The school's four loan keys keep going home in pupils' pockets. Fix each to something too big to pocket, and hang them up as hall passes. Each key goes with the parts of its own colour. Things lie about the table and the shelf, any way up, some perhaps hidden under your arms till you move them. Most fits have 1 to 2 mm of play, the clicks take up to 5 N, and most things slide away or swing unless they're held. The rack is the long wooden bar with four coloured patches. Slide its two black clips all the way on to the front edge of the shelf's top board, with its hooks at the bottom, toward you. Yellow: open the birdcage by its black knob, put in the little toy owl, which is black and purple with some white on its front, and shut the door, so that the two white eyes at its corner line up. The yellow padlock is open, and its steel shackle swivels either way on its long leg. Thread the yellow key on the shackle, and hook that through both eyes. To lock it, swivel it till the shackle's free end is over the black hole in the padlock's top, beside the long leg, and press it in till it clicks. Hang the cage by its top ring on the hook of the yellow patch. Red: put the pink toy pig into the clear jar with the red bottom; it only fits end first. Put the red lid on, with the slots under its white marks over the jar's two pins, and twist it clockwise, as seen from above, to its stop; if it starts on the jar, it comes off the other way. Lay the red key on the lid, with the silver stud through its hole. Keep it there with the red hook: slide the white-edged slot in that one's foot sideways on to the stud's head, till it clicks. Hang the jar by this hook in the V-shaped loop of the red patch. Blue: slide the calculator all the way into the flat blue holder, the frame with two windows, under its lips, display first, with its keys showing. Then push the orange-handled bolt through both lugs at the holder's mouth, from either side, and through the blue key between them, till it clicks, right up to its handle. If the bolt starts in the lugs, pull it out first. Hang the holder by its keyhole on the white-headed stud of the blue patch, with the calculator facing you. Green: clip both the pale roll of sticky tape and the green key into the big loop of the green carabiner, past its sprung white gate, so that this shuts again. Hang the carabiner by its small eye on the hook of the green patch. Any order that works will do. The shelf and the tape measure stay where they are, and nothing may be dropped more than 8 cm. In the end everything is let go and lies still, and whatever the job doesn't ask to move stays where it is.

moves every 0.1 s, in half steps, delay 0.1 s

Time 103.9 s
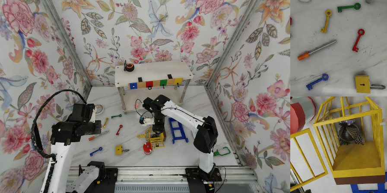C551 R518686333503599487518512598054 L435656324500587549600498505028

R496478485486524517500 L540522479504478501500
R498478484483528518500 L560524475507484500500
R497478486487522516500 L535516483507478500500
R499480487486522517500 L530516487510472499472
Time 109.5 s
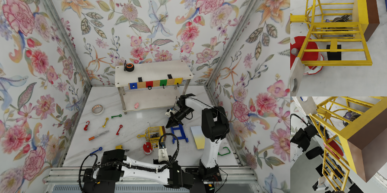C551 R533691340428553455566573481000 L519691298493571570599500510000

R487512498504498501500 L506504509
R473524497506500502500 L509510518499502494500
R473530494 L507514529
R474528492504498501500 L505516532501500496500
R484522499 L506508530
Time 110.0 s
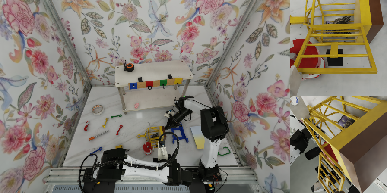C551 R531695339428553455566573482000 L519694301491571570599503510000

R491520503 L508500527500502493500
R498520503 L505492525499502494500
R499520504 L502482526499502494500
R501522503498502499500 L504468527500502493500
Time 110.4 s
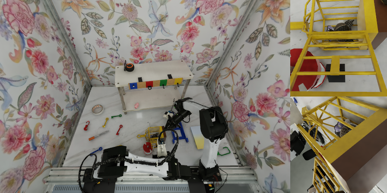C551 R530698338428554456565574484000 L518696305489571570599505510000

R502522504 L505458525501502491500
R505526503497500498500 L508452527501502488500
R507532504 L510448528501502488500
R507532504501498496500 L511446534502502487500
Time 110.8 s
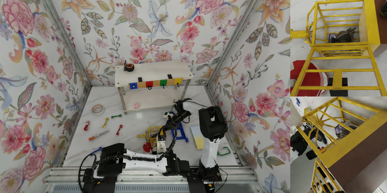C551 R529698338426551456563575481000 L517694309488571570599507510000

R508532503506496492500 L514444536501502484500
R508532503507494490500 L513444538501502484500
R509532504507494490500 L515448539502500482500
R511532502508492488500 L518456531504500483500
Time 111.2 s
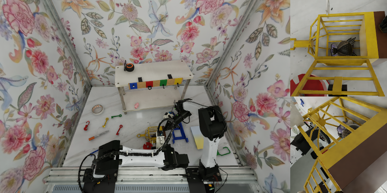C551 R529698339424548456561576478000 L516690313489571569599507509000

R511532502506492487500 L517464528504498483500
R511532502506492487500 L517468528504498483500
R511532502506494487500 L516468530504496483500
R511532502506494487500 L514468533502494482500
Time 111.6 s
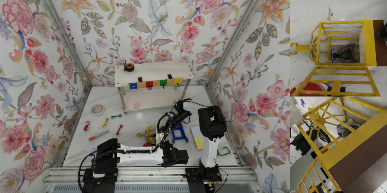C551 R529698339424548457561576478000 L516688316489571569599507509000

R513532502506494487500 L514472529504494483500
R513532502506494487500 L515480517504496483500
R512532501506494487500 L517486504503498485500
R512532501506492487500 L518488502503498485500
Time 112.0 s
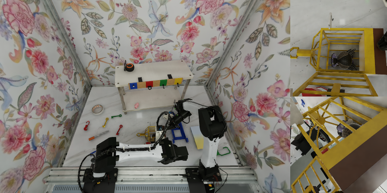C551 R529698339424548457561576478000 L515686318488571569599506510000

R512532501506492487500 L517488504503498485500
R512532501506494487500 L517488504503498485500
R512532501506494487500 L517488504503498485500
R512532501506492487500 L515488503502498487500
R512532501506494487500 L515488503502498487500
R512532501506494487500 L513488502502498487500
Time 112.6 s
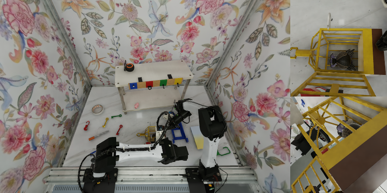C551 R529698339424548457561576478000 L516686318489571570599505510000

R513532502506494487500 L513488502501498488500
R512532501506492487500 L509490501499500490500
R512532501506492487500 L504490501500500493500
R512532501506494487500 L502490501
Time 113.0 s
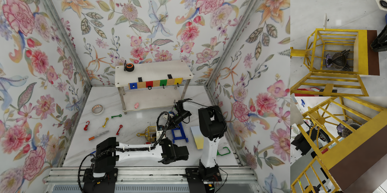C551 R529698339424548457561576478000 L518686318492571570599501510000

R512532501506494487500 L498494499
R512532501506492487500
R512532501506494487500 L497502498
R512532501506494487500 L497502498
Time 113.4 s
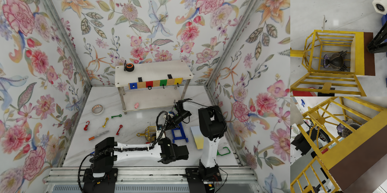C551 R529698339424548457561576478000 L518684318493571570599499511000

R512532501506494487500 L497502498
R512532501506492487500 L497502498
R512532501506494487500
R512532501506494487500
R512532501506494487500
R512532501506494487500
R512532501506494487500
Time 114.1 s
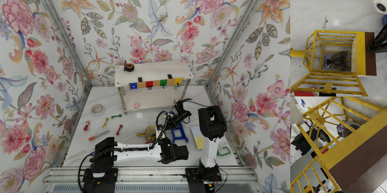C551 R529698339424548457561576478000 L518684318493571570599499511000

R512532501506494487500
R512532501506494487500 L500502500500500500540
R512532501506492487500 L500502500500500500540
R512532501506492487500 L500502500500500500531
R512532501506494487500 L500502500500500500507
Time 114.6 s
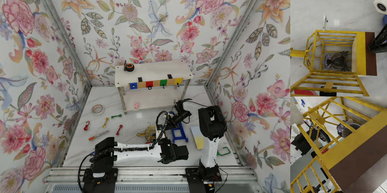C551 R529698339424548457561576478000 L517684318493571570599500511040

R513532502506494487500
R512532501506494487500
R512532501506494487500
R512532501506492487500
R512532501506492487500 L506500502
R512532501506494487500 L509498504502500497500
R512532501506494487500 L505506503504502498500
R513532502506494487500 L501512503506502499500
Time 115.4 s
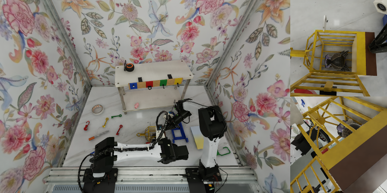C551 R529698339424548457561576478000 L518684318493571570599499511045

R512532501506492487500 L493518503506502502500
R512532501506492487500 L493512503506502502500
R512532501506494487500 L496506502507504500500
R512532501506494487500 L497502505508504498500
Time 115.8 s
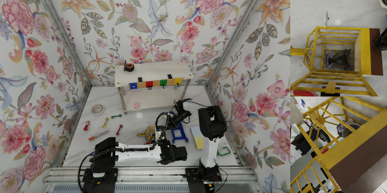C551 R529698339424548457561576478000 L517688318492571570599500511045

R512532501506494487500 L492504504510504499500
R512532501506494487500 L492504504511504502500
R513532502506494487500 L497500505511504502500
R512532501506494487500 L501496506509504501500
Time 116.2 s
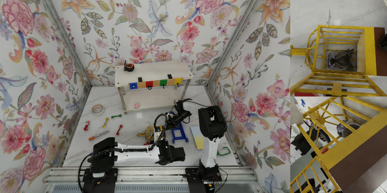C551 R529698339424548457561576478000 L515690318492570571599500511045

R512532501506494487500 L501494506509504501500
R512532501506492487500 L501494506508504503500
R512532501506494487500 L499492504508504503500
R512532501506494487500 L501492503508504503500
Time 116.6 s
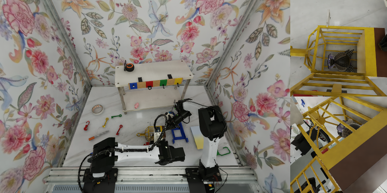C551 R529698339424548457561576478000 L515690319493569572599500510045

R512532501506494487500 L501494503506502502500
R512532501506494487500 L500496500
R513532502506494487500
R512532501506494487500
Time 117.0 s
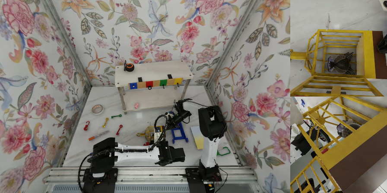C551 R529698339424548457561576478000 L515689319493567574600500509045

R512532501506494487500
R512532501506492487500
R512532501506492487500
R512532501506494487500 L500500500500500500495
R512532501506494487500 L500500500500500500495
R512532501506494487500 L500500500500500500495
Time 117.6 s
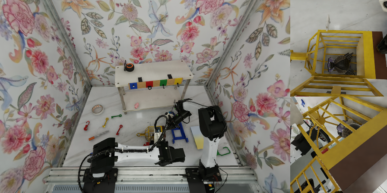C551 R529698339424548457561577478000 L515689319493567574600500509042

R513532502506494487500 L500500500500500500495
R512532501506494487500 L500500500500500500495
R512532501506494487500 L500500500500500500495
R512532501506492487500 L500500500500500500495
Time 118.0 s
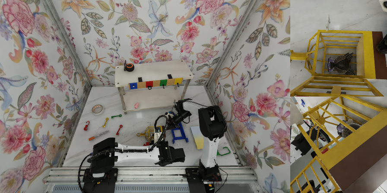C551 R529698339424548457561577478000 L515689319493567574600500509035

R512532501506494487500 L500500500500500500495
R512532501506494487500 L500500500500500500495
R512532501506494487500 L500500500500500500495
R513532502506494487500 L500500500500500500495
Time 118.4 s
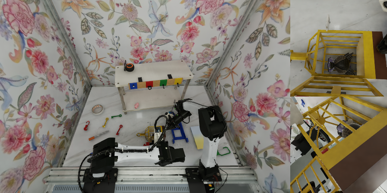C551 R529698339424548457561577478000 L515689319493567574600500509028

R512532501506492487500 L500500500500500500495
R512532501506494487500 L500500500500500500495
R512532501506494487500 L500500500500500500495
R512532501506494487500 L500500500498500499495
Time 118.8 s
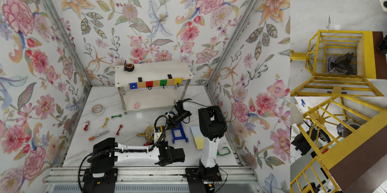C551 R529698339424548457561577478000 L515689319493567574600501509021

R512532501506492487500 L503500499498500499495
R512532501506494487500 L504500501499500497495
R512532501506494487500 L504500501499500497495
R512532501506494487500 L504500501499500497495
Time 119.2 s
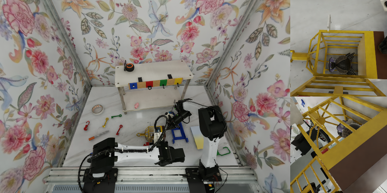C551 R529698339424548457561577478000 L515689319492567574600501509019

R512532501506494487500 L503500499499500497509
R512532501506492487500
R512532501506492487500
R512532501506494487500
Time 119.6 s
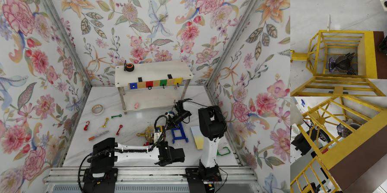C551 R529698339424548457561577478000 L515689319493567574600501509019

R512532501506494487500
R512532501506494487500
R512532501506494487500
R512532501506492487500
R513532502506494487500 L501498506487506501500
R512532501506494487500 L501498513476514503500
R512532501506492487500 L502496523470514502500
R512532501506492487500 L501496532470510502500
R512532501506494487500 L502500533472508503500
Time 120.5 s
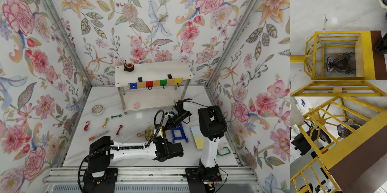C551 R529698339424548457561577478000 L515688322497573568600500505019

R512532501506492487500 L502502533472506503500
R512532501506492487500 L502508533472506503500
R512532501506492487500 L504512534472506503500
R512532501506492487500 L504518534472504503500
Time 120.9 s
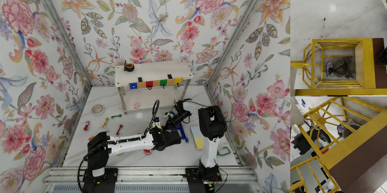C551 R529698339424548457560577478000 L514688327498582558600499504019

R512532501506492487500 L503522535474504502500
R514532500506492487500 L505528537474502502500
R514532500506492487500 L503532535476500503500
R514532500507492486500 L504528527483500503500
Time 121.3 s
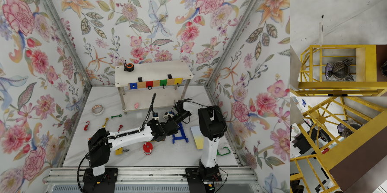C551 R529698339423548457560577478000 L514689332500588547600498504019

R513532499506492484500 L503532524485500504500
R514532500506492484500 L503532521486500503500
R514532500504492486500 L503534521483498503500
R514532500504494486500 L502532518486498503500
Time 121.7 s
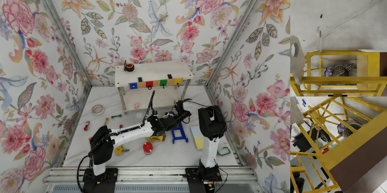C551 R529698339423548457560577479000 L514691335500591542600498504019

R514532500504494486500 L503530514488498504500
R513532499506492484500 L501530513488500504500
R513532499506492484500 L501534513487498506500
R514532500506492484500 L501536513485498504500
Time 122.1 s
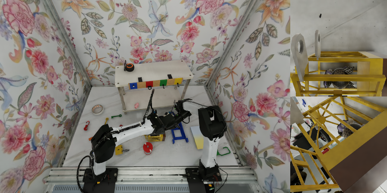C551 R529698339423548457560577479000 L514693337500592538600498505019

R514532500504494486500 L501536513487498506500
R514532500504494486500 L502530508489500505500
R514532500504494486500 L501526506489500505500
R513532499506492484500 L501522503492500504500
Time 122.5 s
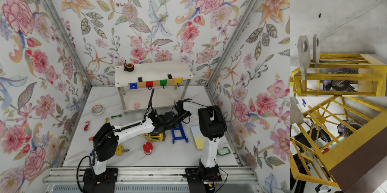C551 R529698339423548457560577479000 L514695338499593536600498506019

R513532499506492484500 L501520503492500504500
R514532500506492484500 L501520503492500504500
R514532500504494486500 L501520503492500504500
R514532500504494486500 L502518501492500504500
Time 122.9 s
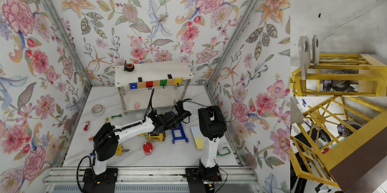C551 R529698339423548457560577479000 L514696338499594535600499505019

R514532500504492486500 L501514498
R513532499506492484500 L501508498
R513532499506492484500 L502504497
R514532500506492484500 L501502496
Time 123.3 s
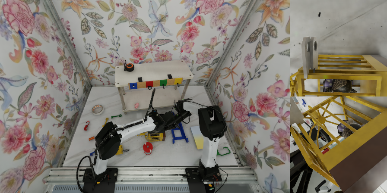C551 R529698339423548457560577479000 L513698339497594533600501505019

R514532500504492486500 L501500496
R514532500504494486500 L501500496
R514532500504494486500 L501500496
R514532500506492484500 L501500496
R513532499506492484500
R513532499506492484500 L501500498500500500521
R514532500504494486500 L501500498500500500521
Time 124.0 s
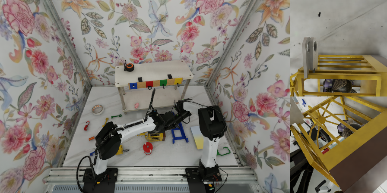C551 R529698339423548457560577479000 L514698339497595532600501505023

R514532500504494486500 L500500500501500498512
R514532500504492486500 L498498503
R513532499506492484500 L498498503
R513532499506492484500 L496498502
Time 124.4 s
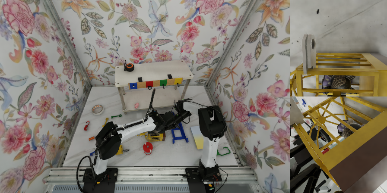C551 R529698339423548457560577479000 L514698338498595531600500506039

R514532500506494484500 L496498502
R514532500504494486500 L496498502
R514532500504494486500 L496498502
R514532500506492484500 L497496501
R513532499506492484500 L497496501
R513532499506492484500 L496496499
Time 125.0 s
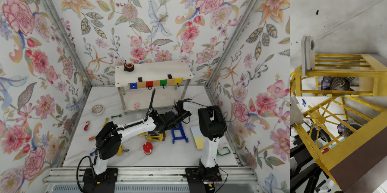C551 R529698339423548457560577479000 L514698339498595532600500506039

R514532500504494486500 L496496499
R514532500504494486500 L496496499
R514532500504494486500 L497496498
R513532499506492484500 L498496499
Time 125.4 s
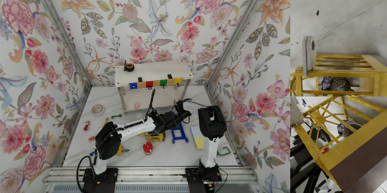C551 R529698339423548457560577479000 L514698339498595532600500506039

R513532499506492484500
R514532500506492484500
R514532500504494486500
R514532500504494486500
R514532500504492486500
R513532499506492484500
R513532499506492484500
R514532500506492484500
R514532500504494486500
R514532500504494486500
R514532500504494486500
R513532499506492484500
R513532499506492484500
R517510497508490484500 L495476489498500503500
R522486493509486482500 L489454476496500507500
R523478479521476483540 L483436472495504504500
R526472464531468482540 L481432468496508499500
R526474443537460484540 L445446463492510502500
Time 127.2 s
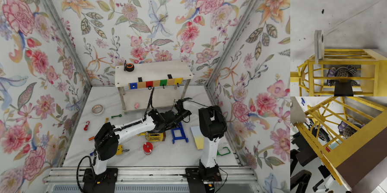C551 R529696339425550457561578484025 L512692337497595531600501505039

R529494423533456479540 L417458462485512504500
R520486422532456485535 L388472455478514507500
R514476428534456492517 L369478451475514509500
R503468437537456498500 L368480453475518509500
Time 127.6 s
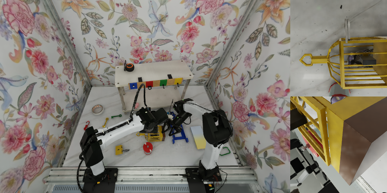C551 R531696330438563452567573510078 L500681332499596529600501500039

R497466443535456502500 L375476453474522507500
R487468455537454503500 L382484468477526502500
R481470463538454504500 L387492482478528500500
R464470471543450507500 L388516510481526499500
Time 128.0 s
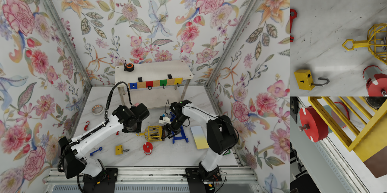C551 R529692322448570451561570537079 L478674328500597523600501494039

R449466483550446512500 L392532532484524499500
R432468498555446515500 L399556551484522502500
R424472510556450518500 L411570566486522500500
R422478516552456515500 L421578575487522498500
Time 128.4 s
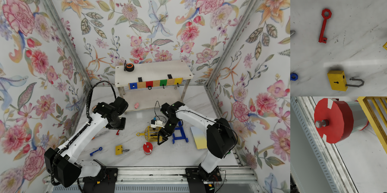C551 R520690316459577452543563564079 L456676333499598518600502492039

R421484522551460514500 L424586582487520498500
R416494526549464513500 L424590582485516497500
R410500527548466510500 L424588579486514496500
R400504527550468512500 L422586578484512494500
